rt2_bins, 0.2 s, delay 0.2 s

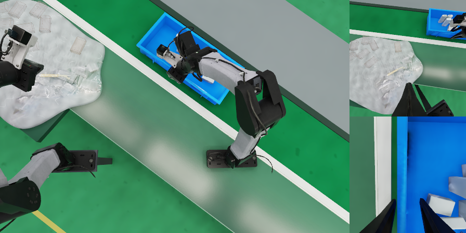R 355 -87 31, 23 29 -93, 82 -57 3, 50. L 265 324 241, 53 -30 -79, -48 -88 2, 0. Camera -4 -5 849, 20 -10 -97, -2 -100 10

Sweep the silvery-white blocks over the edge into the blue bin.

0 120 97 160 134 124 107 116 128 128 128 128 128 128 255
